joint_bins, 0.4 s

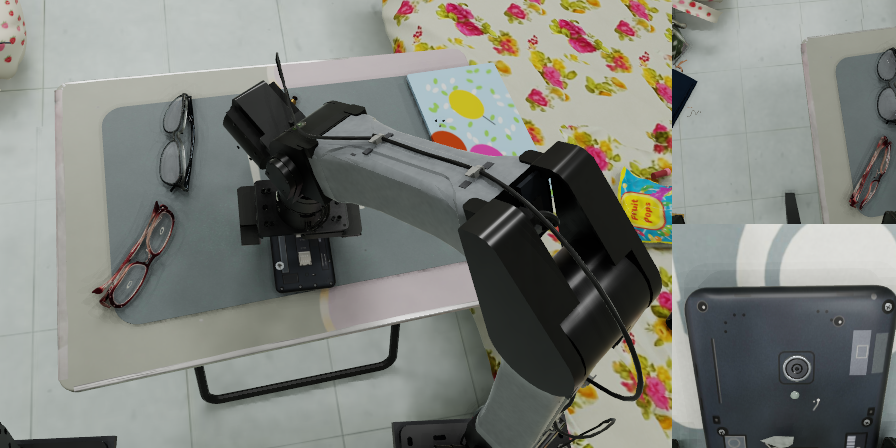R joints 39 108 68 -45 4 34, 279 -48 17, 12 1 -99, 8 -100 0, 92. L joints 14 77 98 -83 7 10, 277 307 305, 48 -1 -88, 3 -100 3, 92. Camera -9 0 714, 38 -13 -92, -5 -99 12

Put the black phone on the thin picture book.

130 128 128 128 127 127 255 128 128 128 128 128 128 255
